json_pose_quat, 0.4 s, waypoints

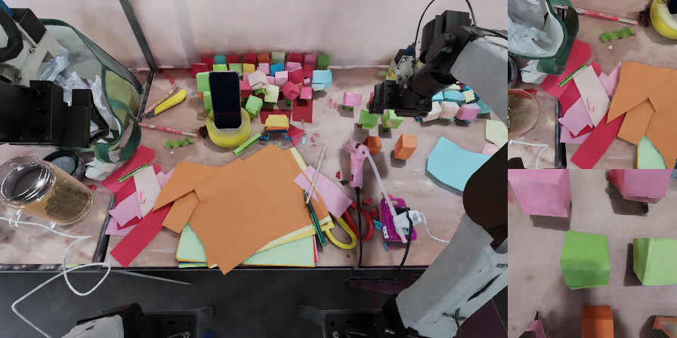R 475 -318 114, 35 -2 -94, -9 -100 -1, 68. L 274 273 303, 44 0 -90, -1 -100 -1, 92. Camera 67 18 571, 47 -1 -88, 0 -100 1
{"right": {"position": [0.475, -0.318, 0.114], "rotation": [0.002, 0.983, -0.046, 0.176], "gripper": 0.068}, "left": {"position": [0.274, 0.273, 0.303], "rotation": [0.002, -0.974, 0.005, -0.227], "gripper": 0.092}}

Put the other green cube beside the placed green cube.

{"right": {"position": [0.459, -0.342, 0.214], "rotation": [0.003, 0.970, -0.025, 0.243], "gripper": 0.080}, "left": {"rotation": [0.002, -0.974, 0.005, -0.228]}}
